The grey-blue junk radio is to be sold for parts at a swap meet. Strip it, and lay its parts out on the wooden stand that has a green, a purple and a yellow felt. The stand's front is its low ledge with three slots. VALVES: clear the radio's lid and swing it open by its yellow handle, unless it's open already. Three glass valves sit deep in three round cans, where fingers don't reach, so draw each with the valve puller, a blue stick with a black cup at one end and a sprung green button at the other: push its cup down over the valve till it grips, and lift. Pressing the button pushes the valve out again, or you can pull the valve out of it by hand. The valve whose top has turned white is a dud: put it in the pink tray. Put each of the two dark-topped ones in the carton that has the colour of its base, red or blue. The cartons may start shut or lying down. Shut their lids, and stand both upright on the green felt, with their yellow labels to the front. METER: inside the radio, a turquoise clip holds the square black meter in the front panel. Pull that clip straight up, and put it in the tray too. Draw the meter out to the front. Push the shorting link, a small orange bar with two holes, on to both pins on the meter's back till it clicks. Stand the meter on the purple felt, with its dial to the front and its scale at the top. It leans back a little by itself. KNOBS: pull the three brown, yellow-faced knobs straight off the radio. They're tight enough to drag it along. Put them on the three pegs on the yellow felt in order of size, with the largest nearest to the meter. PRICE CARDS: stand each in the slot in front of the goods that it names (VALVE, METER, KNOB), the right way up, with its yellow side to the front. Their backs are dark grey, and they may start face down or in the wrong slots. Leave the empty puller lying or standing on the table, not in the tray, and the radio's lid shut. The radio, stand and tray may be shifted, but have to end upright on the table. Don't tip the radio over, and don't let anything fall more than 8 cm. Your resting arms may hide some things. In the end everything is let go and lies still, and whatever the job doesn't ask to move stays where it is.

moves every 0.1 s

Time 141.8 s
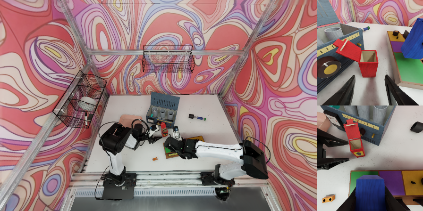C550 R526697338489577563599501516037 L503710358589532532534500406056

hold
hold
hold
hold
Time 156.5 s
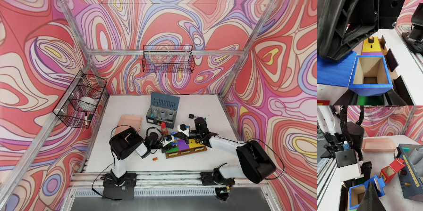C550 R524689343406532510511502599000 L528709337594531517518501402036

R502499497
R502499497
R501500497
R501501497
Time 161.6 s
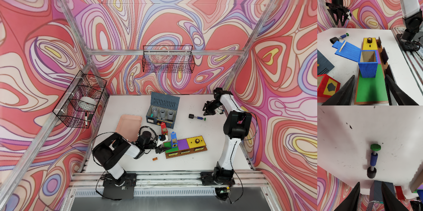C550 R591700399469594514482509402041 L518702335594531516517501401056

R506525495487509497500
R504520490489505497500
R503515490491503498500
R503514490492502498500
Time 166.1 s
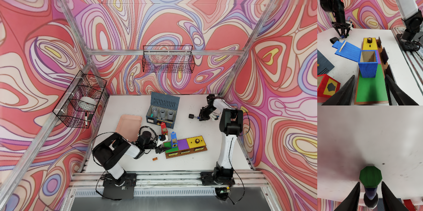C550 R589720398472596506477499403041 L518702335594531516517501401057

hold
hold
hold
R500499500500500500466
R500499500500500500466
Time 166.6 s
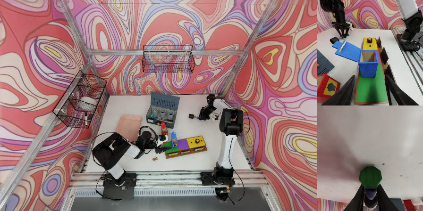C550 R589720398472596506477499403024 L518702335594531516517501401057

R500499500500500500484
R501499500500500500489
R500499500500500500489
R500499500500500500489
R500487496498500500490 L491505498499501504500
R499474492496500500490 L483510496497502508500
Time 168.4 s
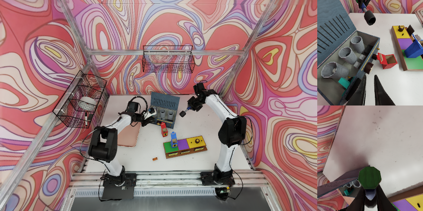C550 R557682399477591535570540441020 L492688378580556522522506403012

R459447518539461484490 L509494550490504501494
R457447518541461484490 L510496547491503501500
R455448518542462483490 L509497539493503500500
R455447519544463484490 L508498534495503500500
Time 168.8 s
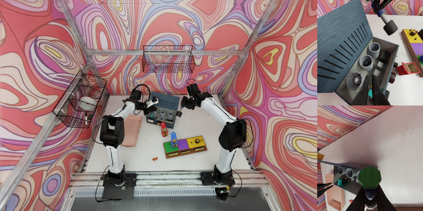C550 R544676400473583550591538485020 L495684397579557521521506402005

R454448519546465484490 L512508525495502500495
R453448519547466484490 L517518520495502500495
R454450518546469486490 L518526509493502500500
R454450517546471487490 L517527504493501500500
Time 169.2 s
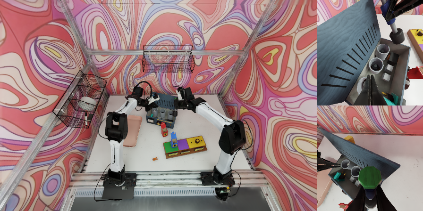C550 R530675401466571562594520529020 L497687404579558520521505402000

R463459515540477491490 L515519499495502499500
R469467513535482494490 L512510499497501499500
R481474510525489499490 L509508499
R489481508518494502490 L507509499497501499500
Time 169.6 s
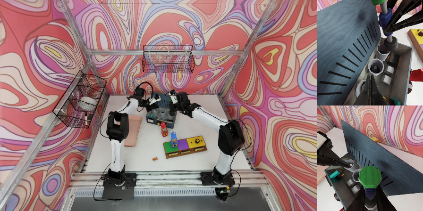C550 R522677402460561568588504548020 L499688405579558520521504402000

R493480506513497503490 L507509498497501499500
R495480504510498503490 L507509497496502499500
R495480503508499503490 L507509497496502499500
R496479503508499503490 L505508498497501500500
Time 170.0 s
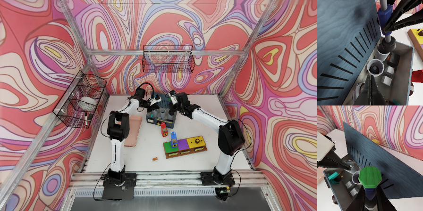C550 R522677403459559570587503549020 L500691404579558518521502402000

R496480503507499503490 L503501498
R496480503507499503490 L501495499
R496480502507499503490 L500494500
R496480502507499503490 L500495500
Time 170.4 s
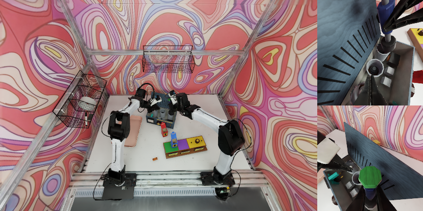C550 R521677403458558570587502550020 L501691404579558517520501402000

R498481502506499503490 L500495500
R499482503505500503490 L500497499
R500488503503500502490 L500497499
R500495502 L500497499
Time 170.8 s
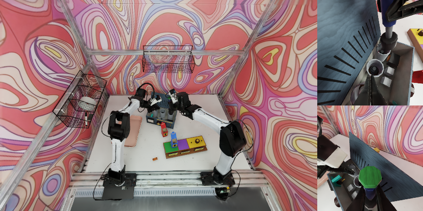C550 R520672403457553573586501550020 L501691404579559517520501402000

L500497499
L500497499
L500497500
L500497500
L500497500
L500497500
L500497500
L500498500
L500498500
L500498500
R500502500 L500498500
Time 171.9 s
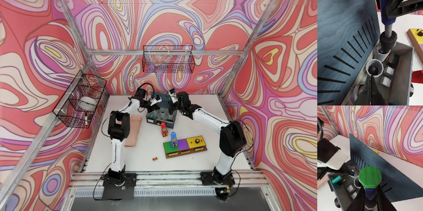C550 R520671404456552573586501550020 L501691404579558517520501402000

R500503500 L500498500
R500504500
R500504500
R501508500
R501513500
R500517501
R500521501500500499490
R499524502
R499527503
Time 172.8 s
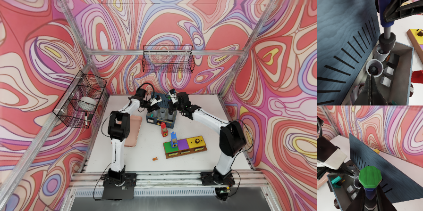C550 R520673404456552574586501550020 L501691404579558517520501402000

R499525502501500500490
R500523500502500501490
R501520498504500502490
R501514498506500503490
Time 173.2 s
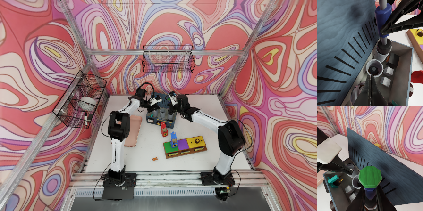C550 R520677404456550575587501550020 L501691404579558517520501402000

R502509497508500504490
R503506495508500505490
R503503494509500506490
R503502493509500506490
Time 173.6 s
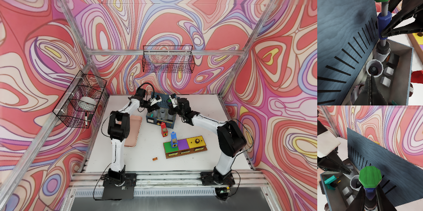C550 R521679403455543578587500550020 L501690404579558517520501402000

R503503493509500506490
R504503493509500506490
R504504494509500506490
R504504494508500505490
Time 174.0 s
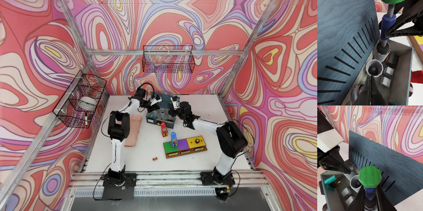C550 R522680401453535581587500550020 L501690404579558517520501402000

R503504493508499505490
R503504493508499505490
R502506494507499505490
R501508494506499504490
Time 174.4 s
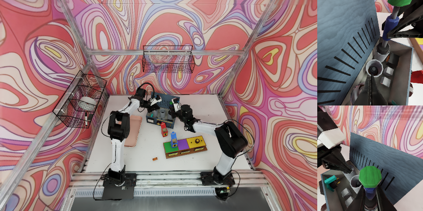C550 R523680400452528583587500550020 L501690404579558517520501402000

R501514496505499503490
R500520497503499502490
R500520497
R500517497
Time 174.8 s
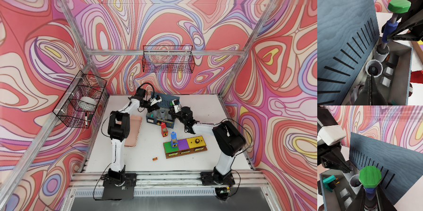C550 R523683400452524584587500550020 L501690404579558517520501402000

R500512497
R500510496
R500510496
R500509497
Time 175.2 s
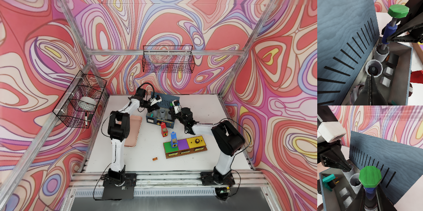C550 R523684400451523584587500550020 L501690404579558517520501402000

R500507498
R500504498
R500503498
R499503499
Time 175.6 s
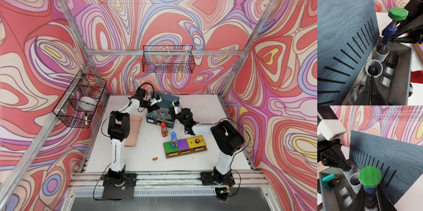C550 R523685399451522584586500550020 L501690404579558517520501402000

R499503499
R500503499
R500503499
R500503499
R500503499
R500503499
R500503499
R500503500
R501503500
R501503500
R500503499
R500503499
R500503500
R501502500
hold
R501511498497500498490 L505507501
R502521496494500497490 L510513503501500499500
R504536493490500494490 L509520501499500500500
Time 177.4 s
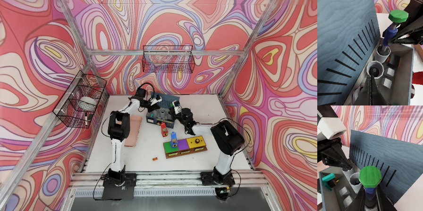C550 R523685399451523584586501550020 L502690405580557518520503402000

R506551490486500492490 L507527498497500501500
R507557488484500491490 L501537495492499504500
R509565486482501489490 L496547493489498506500
R510568485481501489490 L495550492488498507500
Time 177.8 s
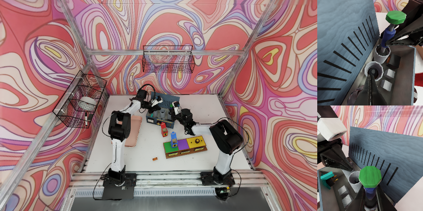C550 R523687400451524584586501550020 L503693404580557517520502402000

R510570484480500488490 L494553491487497508500
R510561485482500489490 L495545493489497507500
R510560485482500489490 L495539494490498507500
R509560485482500489490 L495539494491498507500
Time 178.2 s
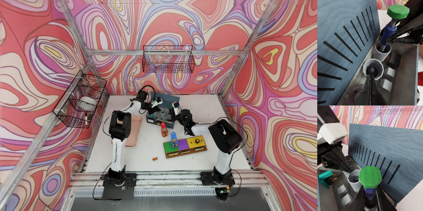C550 R523689399451524584586501550020 L503696403580558516520499402000

R509560484482500489490 L495539494491498507500
R509560484482500489490 L495539494491498507500
R509560485482500489490 L495539494491498507500
R509560485482500489490 L495539494491498507500
R509561485482500489490 L495539494491498507500
R507548488486500491490 L495539494491498507500
R505536492491500494490 L495539494491498507500
R503524496496500497490 L495539494491498507500
R500510500501500500490 L495539494491498507500
R499504502502500501490 L495539494491498507500
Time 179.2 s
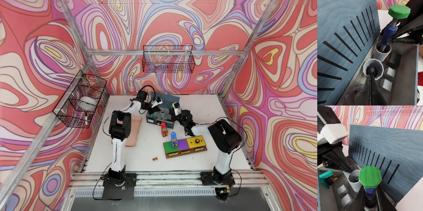C550 R523689399451523584586501551020 L503696403580558516520499402000

R498499504504500502490 L495539494491498507500
R498499504503501501490 L495539494491498507500
R498500504503500501490 L495539494491498507500
R498492504 L495539494491498507500
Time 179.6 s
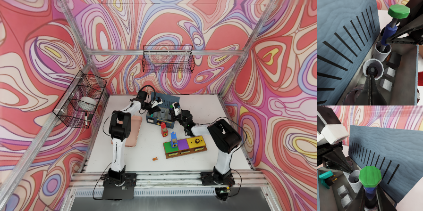C550 R523689399450522584586501551020 L503696403580558516520499402000

R498484504 L495539494491498507500
R498475504 L495539494491498507500
R499466504 L495539494491498507500
R499455503 L495539494491498507500
R499445502503501502490 L495539494491498507500
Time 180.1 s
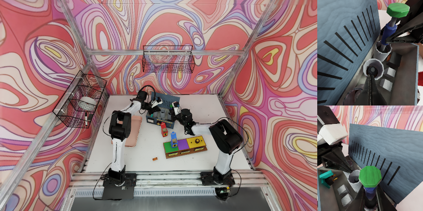C550 R523689399451526583586501551020 L503696403580558516520499402000

R499437502504501502490 L495539494491498507500
R500428502506501503490 L495538494491498507500
R499426503509501504490 L495536495491498507500
R499426504512501506490 L494536495491497507500
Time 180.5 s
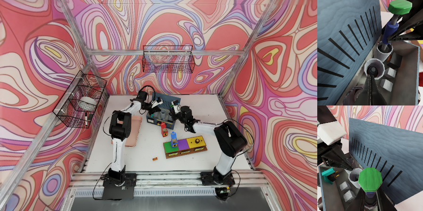C550 R524688398453538580586502551020 L503696403581557514519498402000

R498426506515501508490 L493536496492497508500
R497426507517501509490 L493536496492497508500
R497428507517501509490 L493536496492497508500
R496431508516501508490 L493536496492497508500
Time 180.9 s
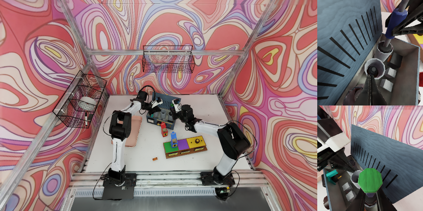C550 R524683397452536580586502551020 L503696403581557514519498402000

R496437508515501507490 L493536496492497508500
R496442508514501507490 L493536496492497508500
R496446508514501507490 L494535495492497508500
R496449508514501507490 L494533494492498507500
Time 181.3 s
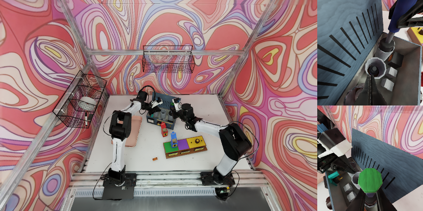C550 R524681398452536580586502550020 L503697403580558515519498402000

R496450508514501507490 L494533494492498507500
R496450508514501507490 L494533494492498507500
R496451507514500507490 L494533494492498507500
R496455507513500507490 L494533494492497507500
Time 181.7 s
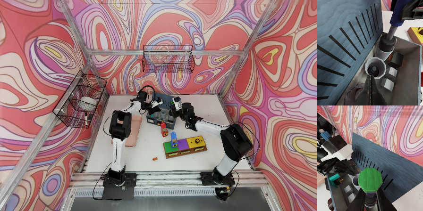C550 R524678398453535581587502550020 L503697403580558515519499402000

R496462506512500506490 L494533494491497507500
R496475504509500505490 L494533493491498507500
R500507499 L494533493491498507500
R501533497492500495490 L494533493491498507500
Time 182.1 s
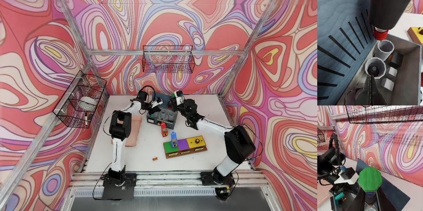C550 R522658401450512586586502551020 L503697403580558515519499402000

R502541498490500493490 L494533493491498507500
R502540498490500493490 L494533493491498507500
R502537498490500494490 L494533493491498507500
R501528499492500496490 L494533493491498507500
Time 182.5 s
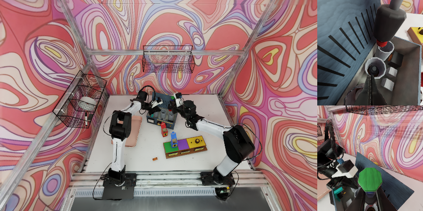C550 R523665400450520585586501551020 L503697403580558515519499402000

R501516500496500498490 L494533493491498507500
R501505500 L494533493491498507500
L494533493491498507500
R501497501 L494533493491498507500
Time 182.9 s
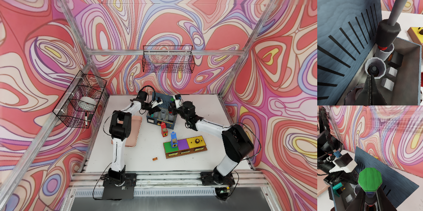C550 R523668400451523584586501551020 L503697403580558515519499402000

R501496501 L494533493491498507500
R501496501 L494533493491498507500
R500496501 L494533493491498507500
R500496501 L494533493491498507500
R500496501 L494533493491498507500
R501490499499500499490 L497522497495498505500
R501484498497500498490 L499510500498499503500
R501471498497500498490 L500501501500499502500
R501459497 L501491503501500501500
R496455487501495501490 L495483500
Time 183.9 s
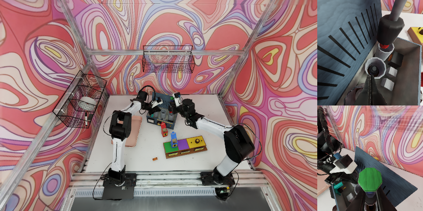C550 R523665400451528583586501551020 L503697403580558515520499402000

R490458478503490503490 L490474497499500502500
R483474459502482501490 L482463496501500500500
R475488445500475499490 L477452496505500499500
R471501430498470497490 L479448495510499495500
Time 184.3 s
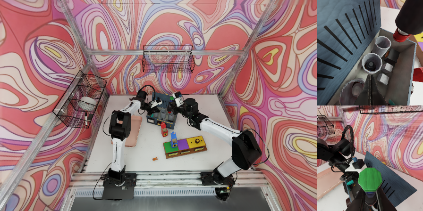C550 R520658393442525578580502560020 L501697401578562512520493402000

R470508424497468497490 L481444493515499493500
R473509429498470497490 L489448484516498490500
R477507437498473498490 L497453481517498488500
R483508452500480499490 L500457473516498485500
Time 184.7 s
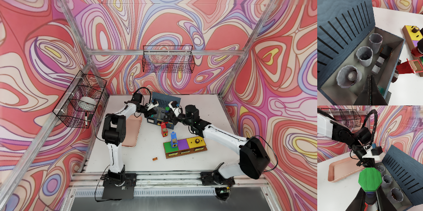C550 R511663371422529556559502581020 L494694393578560517525496403000

R488511462501485499490 L500458469517497483500
R493515474501490499490 L500457462517498481500
R495513483501493500490 L501455459518499480500
R496502490503495501490 L500461454515500480500
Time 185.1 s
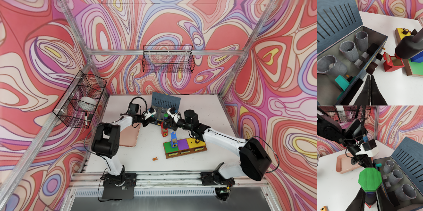C550 R510670364419533548552503585020 L492695375582552524530496405000

R496495493503496502490 L500463454515500480500
R496493494503496502490 L500464459515501482500
R496494494502496502490 L501464464515502483500
R496495494502497501490 L502466475514503486500
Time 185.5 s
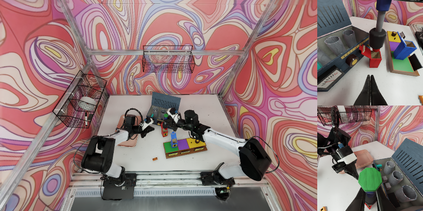C550 R510670364418532548551502586020 L491696360586543527533495406000

R497496494501497501490 L502470481512504488500
R498497495 L503469492511504491500
R498497496 L503469498511504492500
R499497498 L503469502511504493500
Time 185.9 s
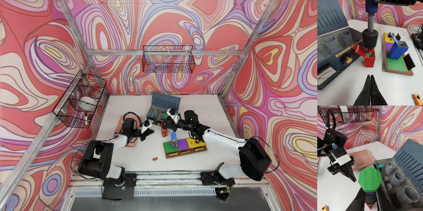C550 R509670363417531546549502587020 L491696355588539528533494406000

R500496499 L503470502511504493500
R500496499 L503472502510504494500
R501497500 L503472501510504494500
R501497500 L502476501508503495500
